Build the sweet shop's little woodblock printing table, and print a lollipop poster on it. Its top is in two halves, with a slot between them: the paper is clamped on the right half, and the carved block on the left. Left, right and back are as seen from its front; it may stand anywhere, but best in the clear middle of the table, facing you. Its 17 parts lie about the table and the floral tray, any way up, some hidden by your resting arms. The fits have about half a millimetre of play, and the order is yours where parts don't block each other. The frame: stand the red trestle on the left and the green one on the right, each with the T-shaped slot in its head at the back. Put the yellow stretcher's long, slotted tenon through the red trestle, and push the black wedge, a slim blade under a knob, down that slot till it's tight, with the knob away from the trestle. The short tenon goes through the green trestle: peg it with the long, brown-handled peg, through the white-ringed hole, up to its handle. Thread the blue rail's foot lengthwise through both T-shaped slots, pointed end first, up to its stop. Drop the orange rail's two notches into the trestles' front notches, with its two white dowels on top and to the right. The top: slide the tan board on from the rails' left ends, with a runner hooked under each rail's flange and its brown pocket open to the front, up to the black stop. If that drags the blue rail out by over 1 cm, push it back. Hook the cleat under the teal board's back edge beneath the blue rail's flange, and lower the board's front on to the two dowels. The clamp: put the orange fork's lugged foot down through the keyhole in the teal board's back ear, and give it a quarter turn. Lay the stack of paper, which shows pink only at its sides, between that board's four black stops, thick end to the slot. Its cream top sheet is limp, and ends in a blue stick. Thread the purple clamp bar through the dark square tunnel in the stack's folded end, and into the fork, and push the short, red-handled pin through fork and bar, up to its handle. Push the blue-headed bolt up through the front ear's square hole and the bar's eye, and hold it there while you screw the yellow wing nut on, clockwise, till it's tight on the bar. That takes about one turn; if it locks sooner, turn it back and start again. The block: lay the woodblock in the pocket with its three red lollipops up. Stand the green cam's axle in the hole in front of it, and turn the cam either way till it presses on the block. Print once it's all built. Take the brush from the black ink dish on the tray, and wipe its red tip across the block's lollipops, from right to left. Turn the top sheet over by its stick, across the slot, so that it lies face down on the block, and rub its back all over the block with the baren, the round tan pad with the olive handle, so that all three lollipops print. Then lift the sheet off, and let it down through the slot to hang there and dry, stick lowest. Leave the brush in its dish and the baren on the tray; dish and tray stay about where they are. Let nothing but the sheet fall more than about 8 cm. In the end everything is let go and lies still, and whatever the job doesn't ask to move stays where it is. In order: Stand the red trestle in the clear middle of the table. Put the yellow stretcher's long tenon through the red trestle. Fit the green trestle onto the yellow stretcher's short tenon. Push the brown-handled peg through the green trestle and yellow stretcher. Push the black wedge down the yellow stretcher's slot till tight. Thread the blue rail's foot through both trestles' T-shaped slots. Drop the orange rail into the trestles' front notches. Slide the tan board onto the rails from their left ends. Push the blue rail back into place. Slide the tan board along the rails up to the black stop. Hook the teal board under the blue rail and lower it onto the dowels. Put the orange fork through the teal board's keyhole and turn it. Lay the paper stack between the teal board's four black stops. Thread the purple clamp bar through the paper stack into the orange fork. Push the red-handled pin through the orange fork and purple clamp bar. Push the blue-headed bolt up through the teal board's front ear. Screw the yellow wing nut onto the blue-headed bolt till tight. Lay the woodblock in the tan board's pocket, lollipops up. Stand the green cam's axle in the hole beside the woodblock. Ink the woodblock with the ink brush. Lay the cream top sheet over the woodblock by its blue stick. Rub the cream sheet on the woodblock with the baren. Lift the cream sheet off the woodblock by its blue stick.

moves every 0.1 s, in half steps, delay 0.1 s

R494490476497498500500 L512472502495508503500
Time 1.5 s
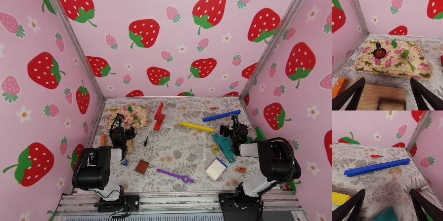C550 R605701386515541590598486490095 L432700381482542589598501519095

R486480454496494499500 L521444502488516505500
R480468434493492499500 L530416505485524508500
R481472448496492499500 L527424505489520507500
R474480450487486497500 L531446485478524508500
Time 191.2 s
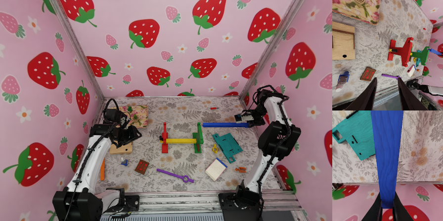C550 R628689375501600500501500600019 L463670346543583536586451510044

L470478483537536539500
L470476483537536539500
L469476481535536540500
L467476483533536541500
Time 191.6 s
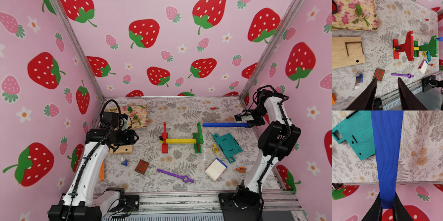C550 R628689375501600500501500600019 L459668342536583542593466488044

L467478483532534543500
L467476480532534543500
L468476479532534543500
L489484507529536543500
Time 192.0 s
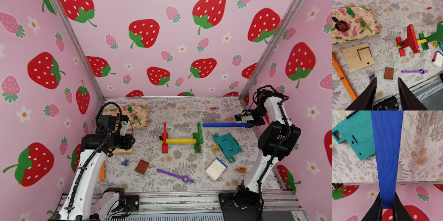C550 R628689375501600500501500600019 L455665338528583548594486469044

L510496537529538543500
L535502564527534539500
L551500579530530533500
L554494588534522528500
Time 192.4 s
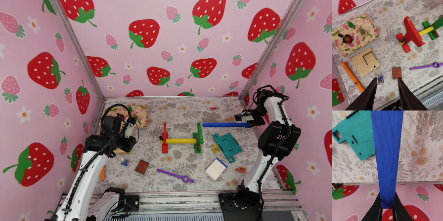C550 R628689375501600500501500600019 L460668342522585547587505451044

L560486584539518522500
L566480579540516518500
L575480576540516515500
L555476562533510510500
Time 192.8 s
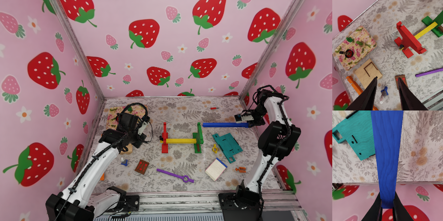C550 R628689376501600500501500600019 L471670350520583553578519441044

L559476555535508508500
L567474551536508507500
L587478549536512507500
L566480543530508505500
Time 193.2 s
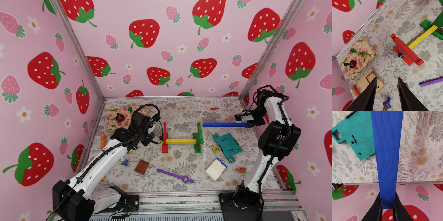C550 R628689376501600500501500600019 L482671355520578559572529437044

L566480537530506502500
L572476532534506500500
L592480528534510500500
L572480526530506499500
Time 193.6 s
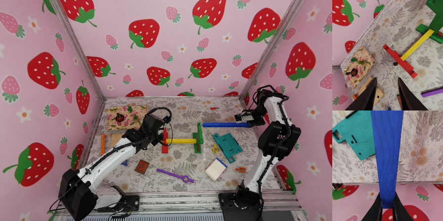C550 R628689376501600500501500600019 L493673356521574564565538435044

L569480524528504498500
L574478518531504495500
L593482510532508496500
L575482511526506493500
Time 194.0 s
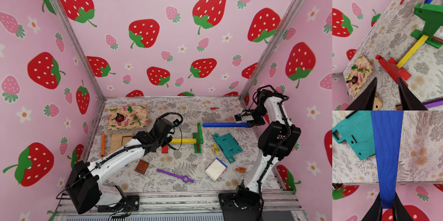C550 R628689376501600500501500600019 L504675356523570568560545434044

L570484507526502493500
L571482502528502492500
L585488496529504490500
L571488497523504491500
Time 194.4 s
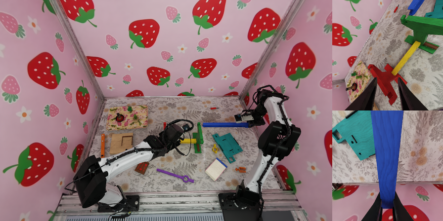C550 R628689376501600500501500600019 L515677354526565571555551434044

L566490493523502488500
L569488490524500487500
L576494481524502487500
L567494483522502487500
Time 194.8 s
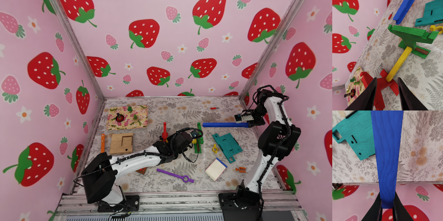C550 R628689376501600500501500600019 L525681350530561574551555434044

L554492488520498486500
L543486492519496484500
L543486492519496484500
L537488490514498486500
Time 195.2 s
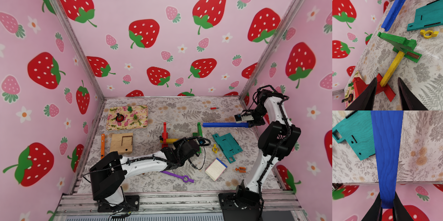C550 R628689376501600500501500600019 L531684346532557576550558436044

L534486494514496486500
L529484496512496486500
L527484496512496486500
L525486495512496486500
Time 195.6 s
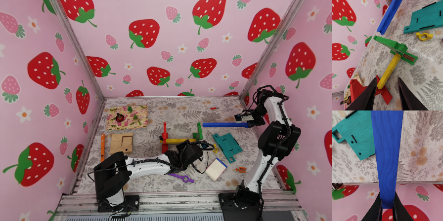C550 R628689376501600500501500600019 L534685344533555577549560437044

L525486495512498486500
L525488495510498488500
L521484500509496486500
L517480501507496488500
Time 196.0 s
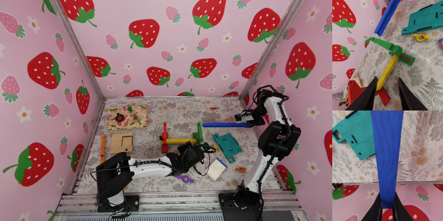C550 R628689376501600500501500600019 L536687342534554577549561437044

L515478504507496488500
L515478504507496488500
L515478504507496488500
L515476504507496488500
L513480503506496490500
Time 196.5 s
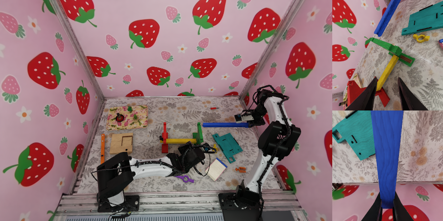C550 R628689376501600500501500600019 L537686343534552578550561438044

L510484503505498491500
L507488504504498493500
L504492501
L503496500
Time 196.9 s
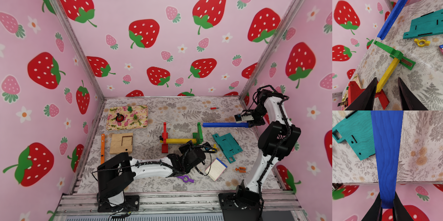C550 R628689376501600500501500600019 L538684343535549580554560440044

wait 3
R494500500
R489498501499500502490
R486498501496500502490
R483498501
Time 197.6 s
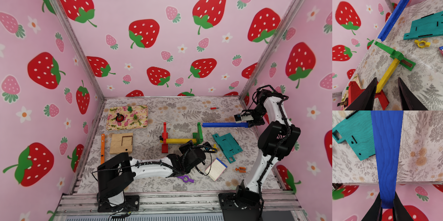C550 R628689376501600501500499600019 L538684343535548580554560441044

R488500495495502503490
R491504489493502505490
R495504488495502503490
R496504489495502503490
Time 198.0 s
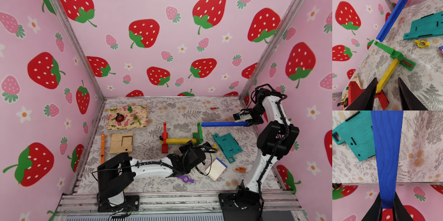C550 R626688377501600501499499600019 L538684343535548580554560441044

R495502491495502503490
R495502491495502503490
R496502492
R497502495
hold
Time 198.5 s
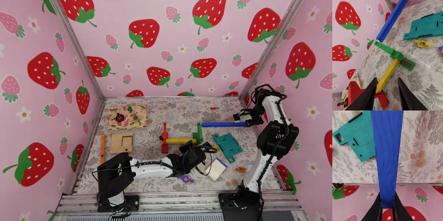C550 R626689376500600499500501600019 L538684343535548580554560441044

hold
hold
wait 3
R497500500502502501490
hold
